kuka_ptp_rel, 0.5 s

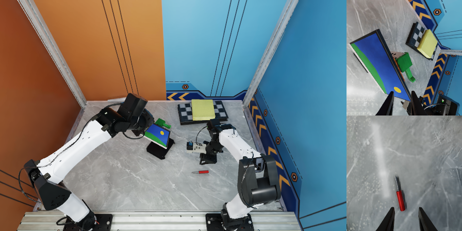R joints 9 91 63 -62 -20 -72, 256 -206 97, -5 34 -94, 99 -13 -10, 32. L joints -41 94 100 -54 -6 -76, 341 35 292, 56 -35 -75, 41 -67 62, 24. Camera -126 -66 896, 64 0 -77, 0 -100 0

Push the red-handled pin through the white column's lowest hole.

R: PTP_REL {A1 -0.50, A2 -1.72, A3 -5.70, A4 3.62, A5 5.52, A6 -5.89}
R: GRIP(33.4)
L: PTP_REL {A1 0.53, A2 3.03, A3 4.69, A4 -2.70, A5 1.17, A6 -7.63}
L: GRIP(24.4)
